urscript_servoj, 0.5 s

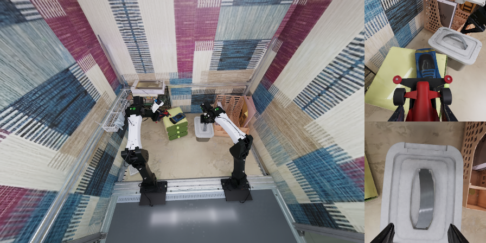R joints 28 115 123 -72 14 26, 439 -127 239, 48 -3 -88, -3 -100 2, 55. L joints 5 105 125 -74 48 49, 421 217 365, 45 -71 -54, -86 -52 -3, 40. Camera -118 75 925, 63 0 -78, -3 -100 -2
servoj([0.4819, 2.0051, 2.1463, -1.2537, 0.2500, 0.4501]) # right
rq_move(100) # right
servoj([0.0884, 1.8278, 2.1814, -1.2862, 0.8410, 0.8466]) # left
rq_move(143) # left

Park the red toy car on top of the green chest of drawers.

rq_move(103) # right
servoj([0.0283, 2.0341, 2.3020, -1.1456, 0.7525, 0.6941]) # left
rq_move(156) # left
